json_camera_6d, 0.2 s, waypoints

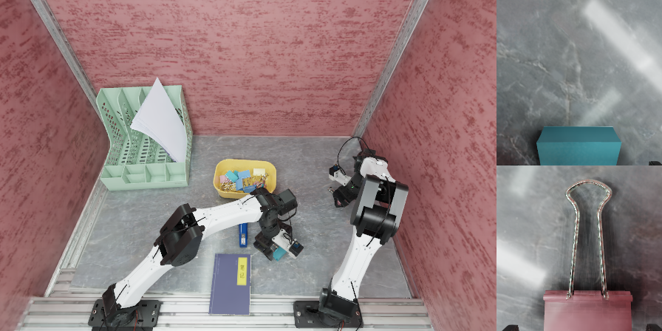R 375 135 986, -6 58 81, 85 -39 34, 77. L 99 284 863, 27 80 54, -69 55 -47, 77. Camera 886, 0 -61 -79
{"right": {"position": [0.375, 0.135, 0.986], "rotation": [-0.519, -0.716, 0.467, 0.852, -0.394, 0.344], "gripper": 0.077}, "left": {"position": [0.099, 0.284, 0.863], "rotation": [0.668, 0.245, -0.703, -0.694, 0.547, -0.469], "gripper": 0.077}}

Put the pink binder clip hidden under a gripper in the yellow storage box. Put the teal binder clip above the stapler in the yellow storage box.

{"right": {"position": [0.376, 0.134, 0.997], "rotation": [-0.520, -0.721, 0.457, 0.853, -0.411, 0.323], "gripper": 0.077}, "left": {"position": [0.106, 0.296, 0.869], "rotation": [0.654, 0.245, -0.716, -0.703, 0.547, -0.455], "gripper": 0.077}}
